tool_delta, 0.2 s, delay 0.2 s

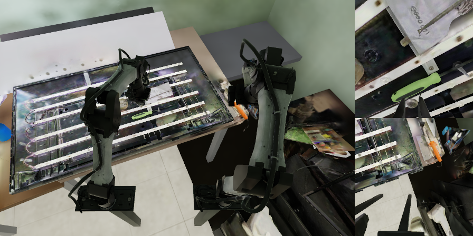R 246 584 448, 0 90 43, 100 -1 3, 92. L -153 812 593, 4 100 3, 98 -3 -20, 14. Camera 881, 2 85 53, 100 -2 0

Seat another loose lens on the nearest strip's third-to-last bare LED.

R500500500 L496566482498506519497
